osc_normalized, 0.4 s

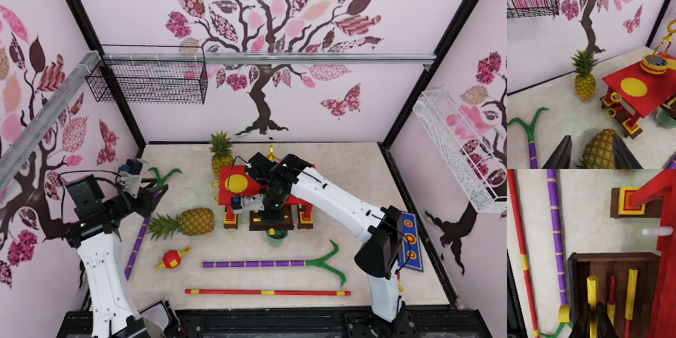R 262 25 180, 1 20 -98, 100 1 2, 8. L 303 321 298, 79 -51 -34, -54 -84 2, 39. Camera -118 65 880, 63 -1 -77, -1 -100 0

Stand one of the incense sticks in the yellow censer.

[0.073, 0.004, 0.238, 0.202, -0.106, -0.156, 0.92, 0.000, 0.000, 0.000, 0.000, 0.000, 0.000, 0.13]
